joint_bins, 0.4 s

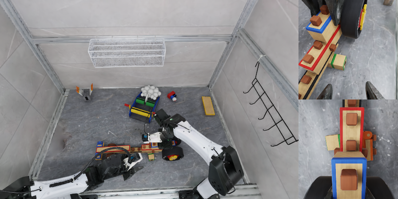R joints 32 91 72 -65 -10 -57, 239 -122 113, -2 19 -98, 100 -1 -2, 31. L joints -61 70 22 16 6 5, 152 -6 101, 32 -80 -51, -93 -37 -1, 45. Camera -67 -30 912, 61 -4 -79, -5 -100 2

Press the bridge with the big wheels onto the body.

129 127 128 129 129 130 0 128 128 128 128 128 128 130
